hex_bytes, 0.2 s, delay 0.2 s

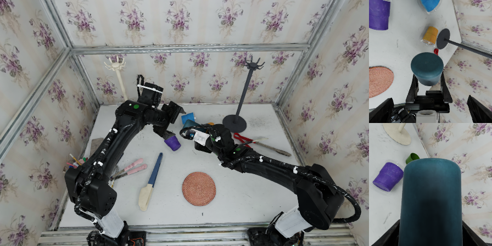R 72 679 510, -42 43 80, 42 -69 59, 67. L -24 594 497, 59 72 38, 45 -68 58, 93. Camera 877, 0 77 64, 100 0 0

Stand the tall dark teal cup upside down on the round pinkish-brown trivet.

7FE7FC8028008008006517FC7FE7FD8037FA7FE000
